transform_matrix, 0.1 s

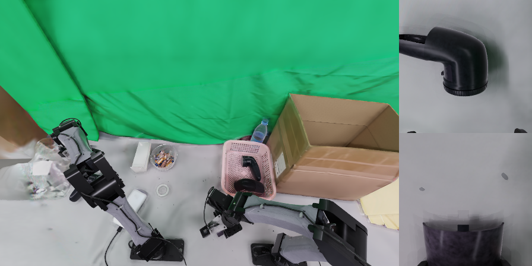R 93 -24 14, -5 12 -99, 88 47 1, 53. L 266 550 121, -12 15 -98, 97 -19 -15, 75. Camera -66 78 817, 63 1 -78, 4 -100 1
right matrix: -0.471 0.880 -0.054 0.093 0.873 0.474 0.117 -0.024 0.128 0.008 -0.992 0.014; gripper: 0.053
left matrix: 0.205 0.971 -0.122 0.266 0.971 -0.186 0.154 0.550 0.127 -0.150 -0.981 0.121; gripper: 0.075

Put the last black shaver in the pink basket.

right matrix: -0.469 0.881 -0.064 0.092 0.875 0.473 0.099 -0.029 0.117 -0.009 -0.993 0.014; gripper: 0.049
left matrix: 0.207 0.971 -0.123 0.266 0.971 -0.188 0.148 0.548 0.120 -0.150 -0.981 0.121; gripper: 0.076
